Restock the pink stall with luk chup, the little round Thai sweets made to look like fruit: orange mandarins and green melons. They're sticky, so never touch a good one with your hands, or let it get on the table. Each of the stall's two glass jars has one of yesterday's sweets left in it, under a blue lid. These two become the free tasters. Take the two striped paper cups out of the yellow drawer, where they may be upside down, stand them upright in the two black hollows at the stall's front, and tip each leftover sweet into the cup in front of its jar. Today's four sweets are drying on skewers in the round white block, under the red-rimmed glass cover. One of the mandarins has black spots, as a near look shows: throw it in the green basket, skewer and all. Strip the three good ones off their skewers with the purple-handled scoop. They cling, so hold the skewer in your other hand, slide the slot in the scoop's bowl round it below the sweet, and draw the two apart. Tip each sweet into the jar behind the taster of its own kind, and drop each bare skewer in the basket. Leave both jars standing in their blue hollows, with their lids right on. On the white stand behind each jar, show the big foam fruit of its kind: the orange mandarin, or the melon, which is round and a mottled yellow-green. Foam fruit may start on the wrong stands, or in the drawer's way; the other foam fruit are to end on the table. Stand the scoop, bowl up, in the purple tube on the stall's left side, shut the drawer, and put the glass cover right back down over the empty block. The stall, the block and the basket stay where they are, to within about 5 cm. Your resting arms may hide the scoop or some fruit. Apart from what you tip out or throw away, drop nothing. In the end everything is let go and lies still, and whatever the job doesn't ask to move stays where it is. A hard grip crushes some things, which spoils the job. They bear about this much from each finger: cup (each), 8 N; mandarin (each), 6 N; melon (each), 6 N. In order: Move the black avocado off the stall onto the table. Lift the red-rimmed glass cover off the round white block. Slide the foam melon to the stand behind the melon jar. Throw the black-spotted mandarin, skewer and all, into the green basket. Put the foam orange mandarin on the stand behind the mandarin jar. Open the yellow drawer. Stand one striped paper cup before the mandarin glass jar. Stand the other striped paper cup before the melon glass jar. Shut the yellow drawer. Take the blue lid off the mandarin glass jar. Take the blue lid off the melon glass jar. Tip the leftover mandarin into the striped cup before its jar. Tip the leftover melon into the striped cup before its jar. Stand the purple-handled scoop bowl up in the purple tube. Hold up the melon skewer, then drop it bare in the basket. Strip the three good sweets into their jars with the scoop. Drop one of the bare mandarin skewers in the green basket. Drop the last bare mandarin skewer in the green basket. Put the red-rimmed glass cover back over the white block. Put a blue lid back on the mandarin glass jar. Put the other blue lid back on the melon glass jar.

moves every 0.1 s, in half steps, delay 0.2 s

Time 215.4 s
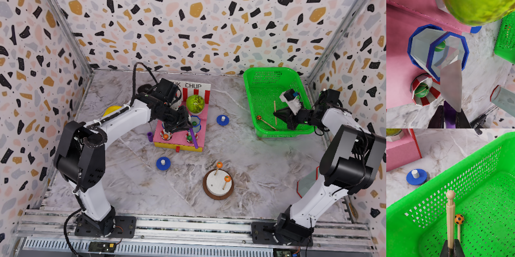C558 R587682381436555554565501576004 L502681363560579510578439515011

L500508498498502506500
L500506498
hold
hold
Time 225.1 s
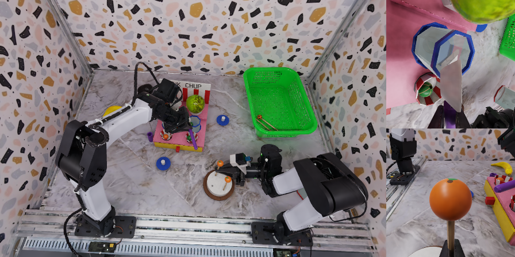C558 R523688323401514508508500600004 L502682363558581509580441515012

R502476502
R500490502
R500492504
R500488506
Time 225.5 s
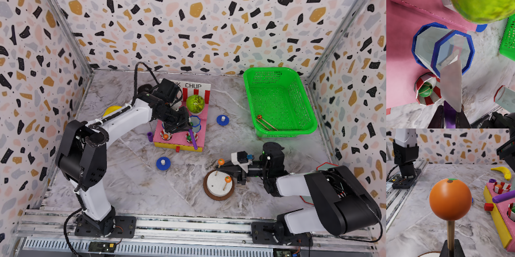C558 R523683322401514507507499600004 L502682363558581509580441515012

R500488506
R500488504
R502492502
R502494502
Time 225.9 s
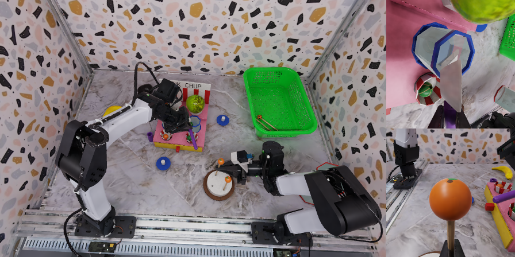C558 R523683322401514506506499600004 L502682363558581509580441515012

R500494502
hold
hold
hold
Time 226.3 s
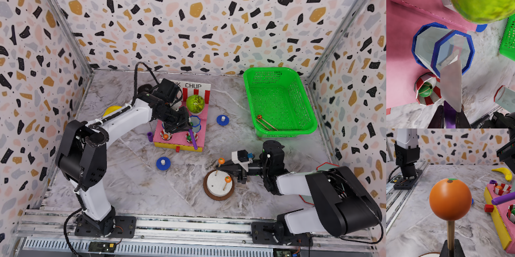C558 R523682322401513506506499600004 L502682363558581509580441515012

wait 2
R504498504492502499500 L494486496500500498500
R509498507484504497500 L487470491
R513484517482504495500 L476458468501500490500
R516474523482506495500 L468446442503502482500
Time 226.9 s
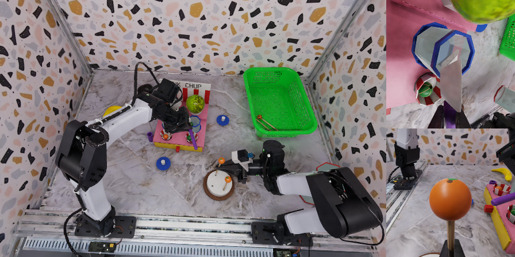C558 R523682323401513506506499600004 L502682363558581509580441515012

R513480515486504495500 L468448442505502482500
R513478517484504495500 L492442438506498472500
R516472523484504495500 L516440435505496462500
R516460533490506497500 L535446424503496458500
